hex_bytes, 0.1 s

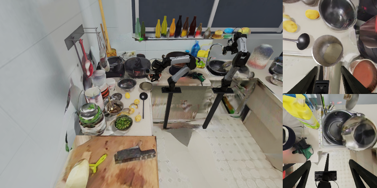R 934 710 1436, 2 89 45, 100 0 -4, 92. L 98 864 1183, -53 84 10, -11 -19 98, 58. Camera 1019, 0 67 74, 100 1 0

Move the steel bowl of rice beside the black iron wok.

80080080080080080000081072B85E85F84D71868D
